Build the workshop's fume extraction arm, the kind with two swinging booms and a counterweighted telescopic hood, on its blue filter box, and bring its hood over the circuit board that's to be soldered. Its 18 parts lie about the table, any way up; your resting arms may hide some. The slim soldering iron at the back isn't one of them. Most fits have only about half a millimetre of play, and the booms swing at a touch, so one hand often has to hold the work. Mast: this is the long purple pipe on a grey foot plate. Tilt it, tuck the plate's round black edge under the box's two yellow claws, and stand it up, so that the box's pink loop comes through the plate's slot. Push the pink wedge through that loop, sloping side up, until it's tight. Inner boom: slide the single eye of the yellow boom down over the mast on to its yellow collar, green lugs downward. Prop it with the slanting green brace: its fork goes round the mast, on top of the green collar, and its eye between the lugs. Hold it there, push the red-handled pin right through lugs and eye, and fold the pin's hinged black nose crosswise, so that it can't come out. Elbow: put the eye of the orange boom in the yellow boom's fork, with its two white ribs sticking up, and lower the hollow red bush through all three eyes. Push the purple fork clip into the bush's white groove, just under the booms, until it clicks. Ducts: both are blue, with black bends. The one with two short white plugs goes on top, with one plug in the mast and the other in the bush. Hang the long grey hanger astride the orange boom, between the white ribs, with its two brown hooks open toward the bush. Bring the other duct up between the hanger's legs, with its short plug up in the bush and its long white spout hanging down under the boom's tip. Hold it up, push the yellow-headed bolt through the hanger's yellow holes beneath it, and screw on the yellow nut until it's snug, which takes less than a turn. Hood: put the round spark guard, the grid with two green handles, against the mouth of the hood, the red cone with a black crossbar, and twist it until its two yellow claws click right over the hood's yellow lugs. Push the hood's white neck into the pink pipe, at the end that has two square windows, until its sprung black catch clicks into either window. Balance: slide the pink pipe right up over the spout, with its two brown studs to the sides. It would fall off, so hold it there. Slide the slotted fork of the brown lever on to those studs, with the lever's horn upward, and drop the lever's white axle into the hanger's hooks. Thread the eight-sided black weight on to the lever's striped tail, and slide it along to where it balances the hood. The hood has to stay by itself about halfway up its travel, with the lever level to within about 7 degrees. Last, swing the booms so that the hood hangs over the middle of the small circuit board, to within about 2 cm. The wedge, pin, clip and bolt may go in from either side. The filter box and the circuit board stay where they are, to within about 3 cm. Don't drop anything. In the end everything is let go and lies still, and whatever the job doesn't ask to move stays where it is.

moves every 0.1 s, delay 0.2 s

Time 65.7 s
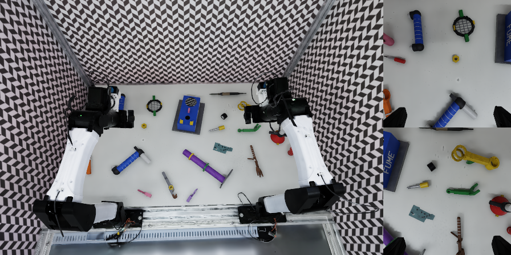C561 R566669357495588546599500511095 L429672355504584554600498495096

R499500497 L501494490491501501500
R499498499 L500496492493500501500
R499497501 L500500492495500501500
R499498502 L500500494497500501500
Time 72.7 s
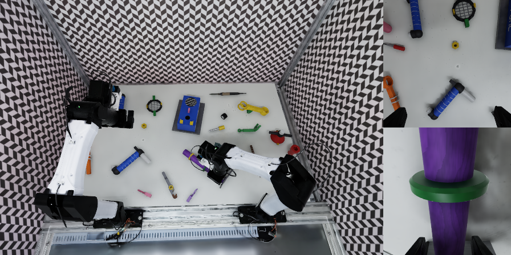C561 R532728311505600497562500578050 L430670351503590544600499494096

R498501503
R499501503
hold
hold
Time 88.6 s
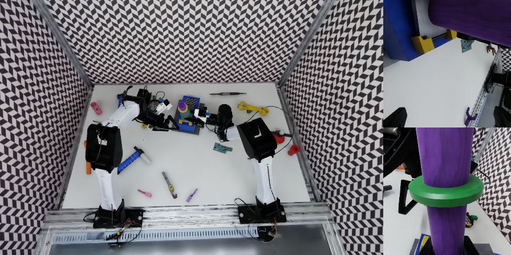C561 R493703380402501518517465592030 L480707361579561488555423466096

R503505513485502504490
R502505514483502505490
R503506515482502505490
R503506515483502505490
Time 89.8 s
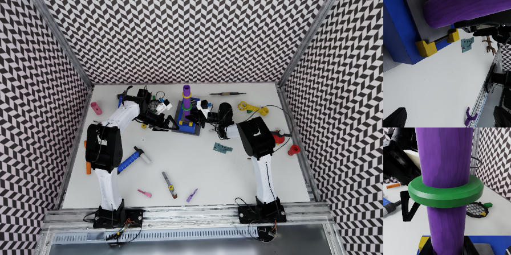C561 R494705383401501517517501599030 L480707361579561488555423466096

R501502508501504500490
R501502508501505500490
R502502508500505500490
R502502508500505500490
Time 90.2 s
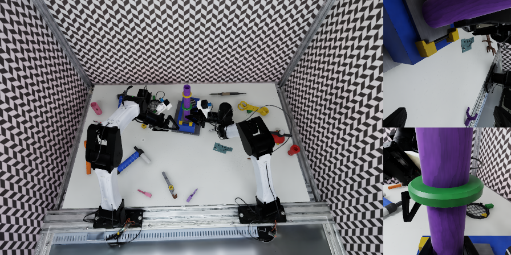C561 R494705383401500515515501599030 L480707361579561488555423466096

R502502508500505500490
R501502507500504500490
R501502507500504500490
R501502507500504500490
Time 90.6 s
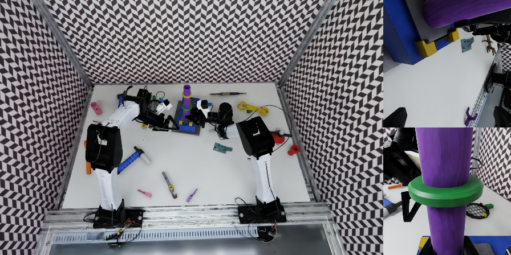C561 R494705383401499515515501599030 L480707361579561488555423466096

R501502506500504499490
R501502505500504499490
R502502505500504499490
R502502505500504499490
R502502505500503499490
R502502505500503499490
R502502505500503499490
R502502505500503499490
R502502505500503499490
R502502505500503499490
R500501502500503499490
R499501500
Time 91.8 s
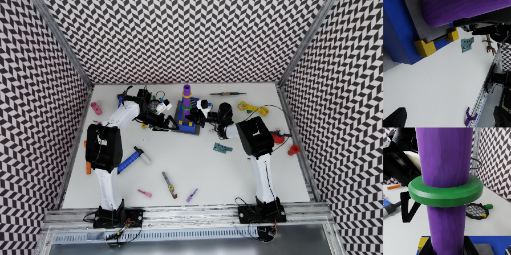C561 R494705383401499516516501599030 L480707361579561488555423466096

R499501500500502499514
R499501499500502499514
R500501499500502499513
R501499495
R502498493502497500500
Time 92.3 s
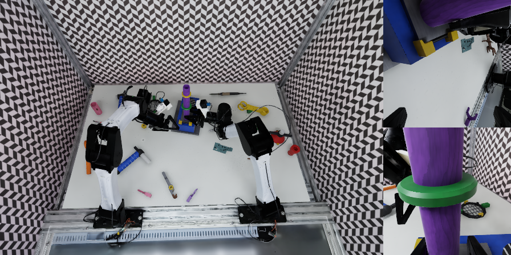C561 R493706384402500520520502598042 L480707361579561488555423466096

R502498492502496500500
R502498492502496500500
R502498492502496500500
R502497493502497500500
R501495495502498500500
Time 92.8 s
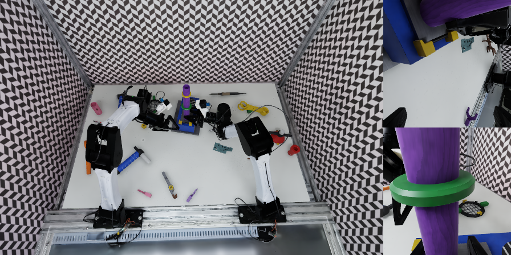C561 R493707384402500521521503598042 L480707361579561488555423466096

R501496496
R500496497
R500496498
R500496500
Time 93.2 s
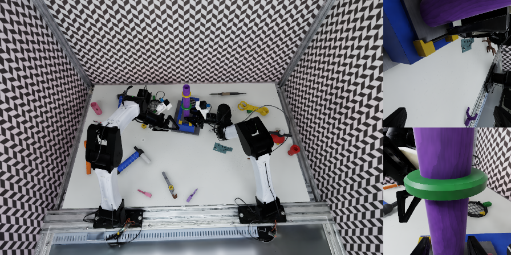C561 R493707383402500519519502598042 L480707361579561488555423466096

R500496501
R500495502
R500496502
R500497502
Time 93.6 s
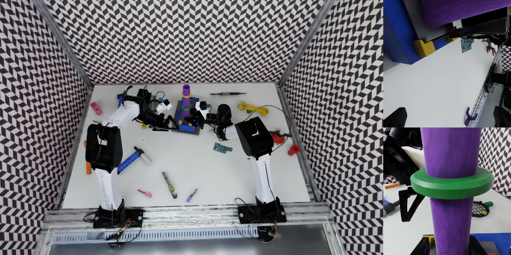C561 R493707382402500518518502598042 L480707361579561488555423466096

R500499502
hold
hold
R506499500 L497502494498496503460
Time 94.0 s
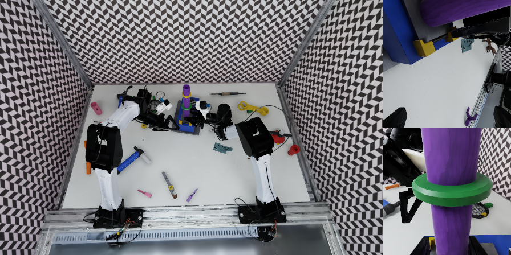C561 R493706382402500518518501598042 L480707361579561488555423466096

R512499499 L494504487496491505460
R520499497 L488506479494485509460
R526499495 L485506478494481511471
R531494490497505497500 L484507479494478513480
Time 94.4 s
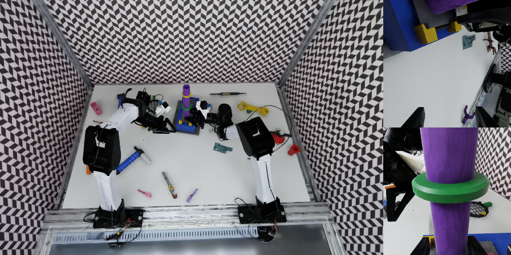C561 R494706382402501518518502598042 L478708356577562489558423473052

R534489484494509494500 L484509480494477513494
R535483481491513492500 L484511481494477514500
R536482484489516490500 L483513481493476514500
R538490486486519488517 L483513481493475515500
